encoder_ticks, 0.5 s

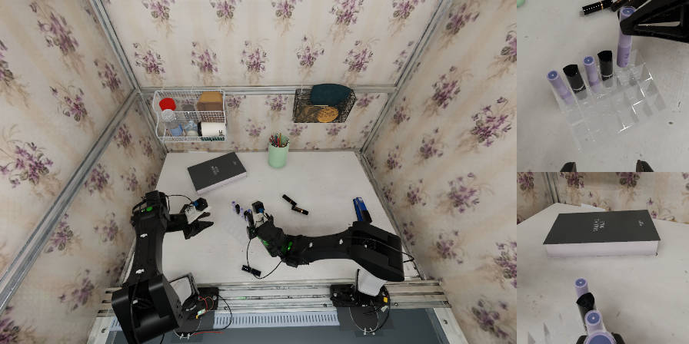R joints 69 101 48 35 38 15, 258 90 158, 84 48 -23, 48 -87 -7, 16. L joints 20 65 49 -64 54 82, 222 242 180, 37 -73 -58, -91 -41 -6, 34. Camera -135 70 879, 64 -2 -77, -2 -100 1
2835,3195,2591,2452,2475,2224,16,2274,2792,2602,1321,2660,2978,34

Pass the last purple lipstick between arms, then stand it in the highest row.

2830,3202,2591,2460,2485,2215,8,2279,2786,2600,1282,2685,2976,35
